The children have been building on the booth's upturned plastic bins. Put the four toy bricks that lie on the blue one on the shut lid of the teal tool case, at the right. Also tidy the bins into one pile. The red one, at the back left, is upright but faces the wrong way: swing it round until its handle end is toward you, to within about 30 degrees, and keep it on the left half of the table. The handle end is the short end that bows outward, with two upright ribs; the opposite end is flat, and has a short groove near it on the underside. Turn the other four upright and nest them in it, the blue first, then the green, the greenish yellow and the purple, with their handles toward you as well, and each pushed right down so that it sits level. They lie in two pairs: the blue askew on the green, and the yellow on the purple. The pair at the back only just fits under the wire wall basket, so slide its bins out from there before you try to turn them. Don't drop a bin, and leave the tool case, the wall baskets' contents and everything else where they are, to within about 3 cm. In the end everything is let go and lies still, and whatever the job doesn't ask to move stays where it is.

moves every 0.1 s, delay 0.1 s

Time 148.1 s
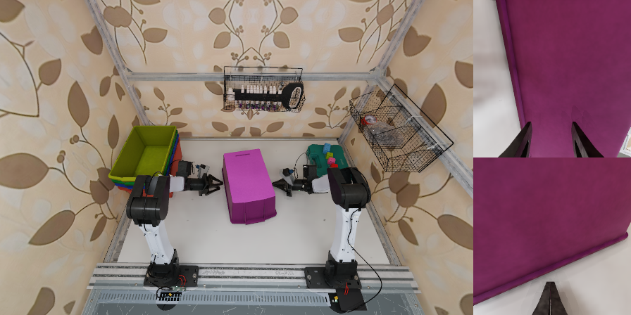C550 R543715388407530523524502597000 L480702379589542520541409507041

R500502499 L502499494498502498500
L501500497
hold
hold
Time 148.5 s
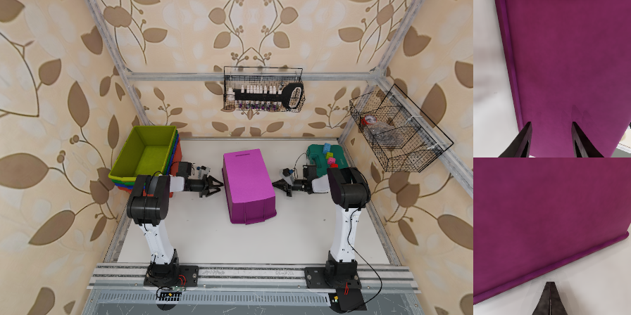C550 R543715388407530523524502597000 L480702377590540517538408510041

hold
hold
R495502498 L507500502501500501460
R489504497 L514500503501500501460
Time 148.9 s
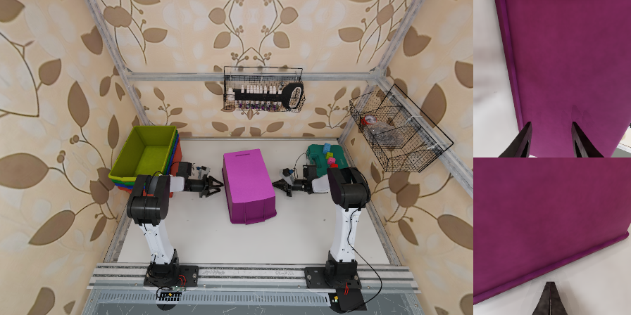C550 R543715388407530523524502597000 L480702377590540516538408510030

R484504496 L518500505501499501481
R483504497 L521501506
R486503500 L519502507
R489503502500503498500 L516501508
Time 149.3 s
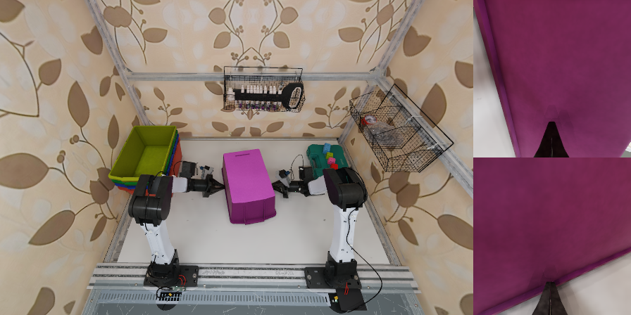C550 R538715386406528520521503598000 L485702377591539516538408509000

R493504503500503498500 L510501507500497501500
R493504501 L510501505
R493504499 L509501504
R493504497 L509501502
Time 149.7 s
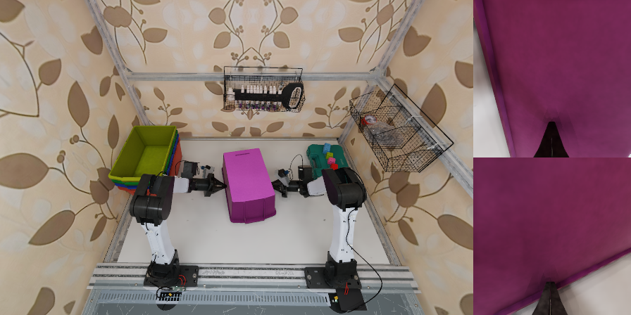C550 R537715387407529523524502597000 L486702378590539517538408511000

R493504497 L509501502
R493504497 L509501502
R493504496 L509501501
R493504495 L509501500
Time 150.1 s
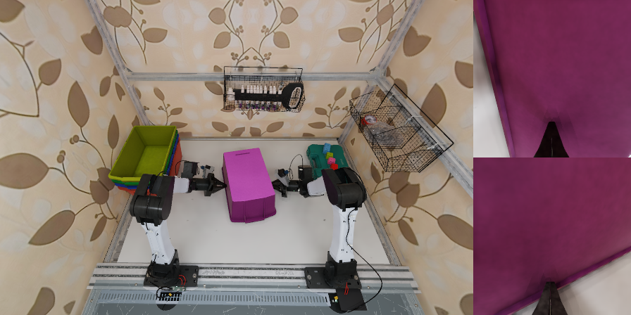C550 R537715388407529524526501597000 L486702379590539518538408511000

R493504494 L508501499
R493504493 L508501499
R493504493498498500500 L508501498
R493504493498498500500 L508501498
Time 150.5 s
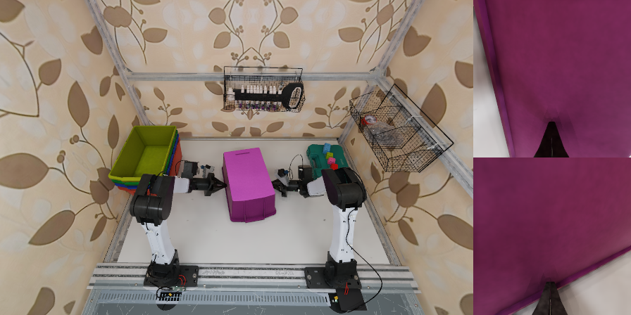C550 R537715388408529525526500596000 L486702379590540519538408511000

R493504493498498500500 L508501498
R493504493498498500500 L508501498
R493504493497498500500 L508501498
R493504493497497500500 L508501498
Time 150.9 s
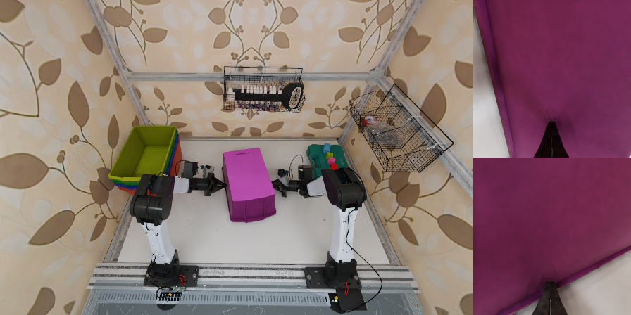C550 R537715388408529526527500596000 L486702379590540519538408511000

R493504493497497500500 L508501498
R493504493497497500500 L509499498501502501540
R494504493497497500500 L510498499501502501540
R493504492497497500500 L511495498502503500540
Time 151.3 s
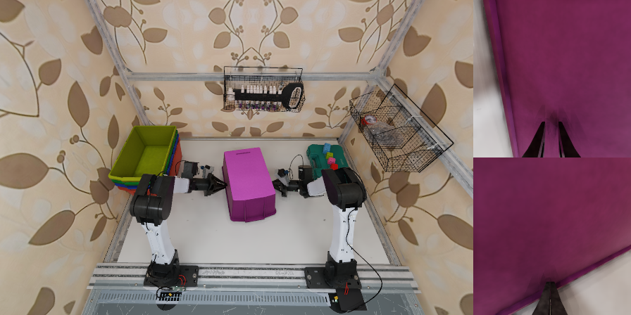C550 R538715389408529526527500596000 L485703379589541520539409512026

R491504491497496500500 L513491498502503499540
R491504490497496500500 L514489498502504498540
R490504490496496500500 L515488498502504498529
R490504489496495500500 L515487499503504498513
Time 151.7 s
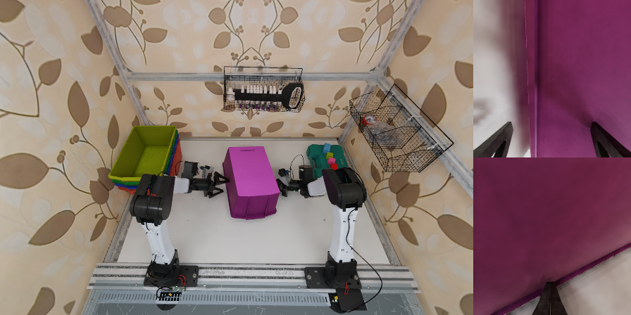C550 R538715390409529528529499596000 L485703379589542520540409513085

R490503489496495501500 L516486499503504498505
R490503489496495501500 L517487499504502495500
R489503489496495501500 L518488499505501491500
R489503489496495501500 L518491499506499488500
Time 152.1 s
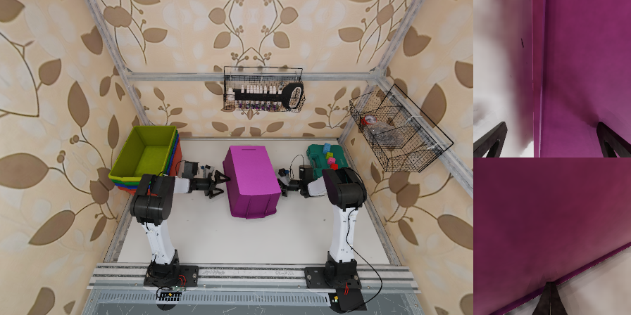C550 R539715390409530528529499596000 L486702380590539520537408513093

R489503488496495501500 L517493499506498487500
R489503488496495501500 L518494499506498486500
R489503488496495501500 L518493499506499485500
R489503488496495501500 L518493500506498485500
